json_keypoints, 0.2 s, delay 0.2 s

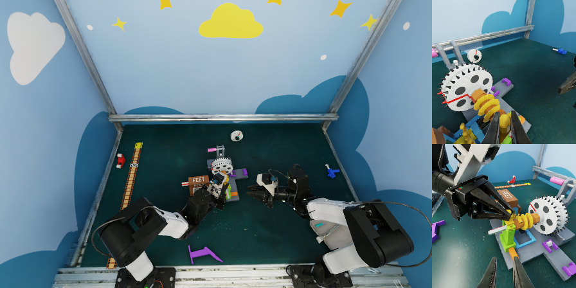R 278 -76 128, 25 93 -28, 97 -26 0, 20. L 308 22 125, 77 -59 -25, -61 -79 0, 12. Camera -112 78 906, 63 -3 -78, -2 -100 2
{"right": {"points": [248.0, -187.3, 162.0, 258.8, -70.9, 128.2, 297.4, -81.4, 128.3]}, "left": {"points": [216.0, 93.2, 154.2, 298.5, 9.8, 124.6, 318.0, 35.2, 124.5]}}

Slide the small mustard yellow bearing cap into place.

{"right": {"points": [248.1, -187.3, 162.1, 258.7, -70.9, 128.3, 297.4, -81.3, 128.4]}, "left": {"points": [214.9, 88.9, 159.2, 299.2, 7.5, 131.4, 311.7, 23.0, 131.2]}}
